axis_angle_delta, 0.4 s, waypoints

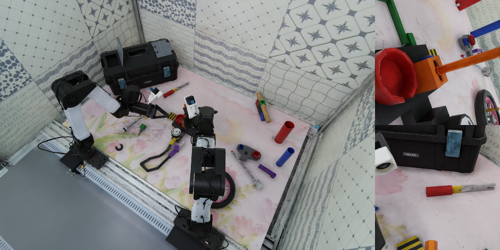R 374 -5 163, 47 84 -28, 88 -48 2, 6. L 336 94 90, 41 -87 -29, -35 -44 83, 69. Camera -131 -339 964, 46 30 -84, 54 -84 0

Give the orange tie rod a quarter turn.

right position: 0.6 -0.3 -1.4; rotation: -0.03 0.11 -0.99 23.1; gripper: 0.0
left position: 0.0 0.0 0.0; rotation: 0.13 -0.91 -0.39 0.1; gripper: 7.0
